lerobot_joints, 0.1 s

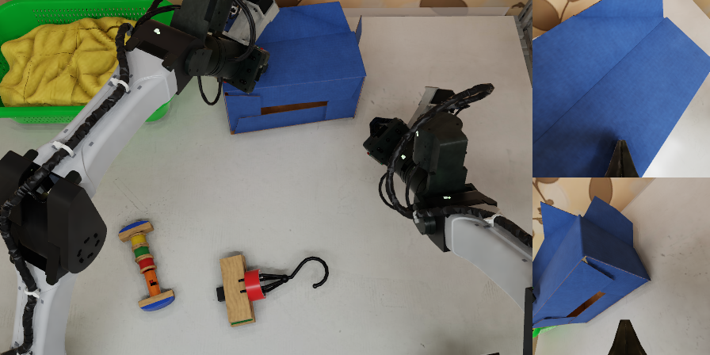R joints 10 88 40 19 -7 48, 420 -208 116, 83 28 -48, -17 -70 -69, 0. L joints -27 132 126 -44 18 2, 506 -15 159, 39 -54 -74, -63 -75 22, 0. Camera 14 -27 834, 40 1 -92, 0 -100 -1
{"right_j1.pos": 10.4, "right_j2.pos": 88.1, "right_j3.pos": 39.8, "right_j4.pos": 19.3, "right_j5.pos": -7.1, "right_j6.pos": 47.9, "right_grip.pos": 0, "left_j1.pos": -27.4, "left_j2.pos": 132.2, "left_j3.pos": 125.8, "left_j4.pos": -44.1, "left_j5.pos": 17.6, "left_j6.pos": 1.5, "left_grip.pos": 0}

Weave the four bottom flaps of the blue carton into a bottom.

{"right_j1.pos": 7.5, "right_j2.pos": 82.1, "right_j3.pos": 35.6, "right_j4.pos": 14.9, "right_j5.pos": -1.2, "right_j6.pos": 44.5, "right_grip.pos": 0, "left_j1.pos": -27.9, "left_j2.pos": 135.1, "left_j3.pos": 130.2, "left_j4.pos": -48.5, "left_j5.pos": 15.4, "left_j6.pos": 0.9, "left_grip.pos": 0}
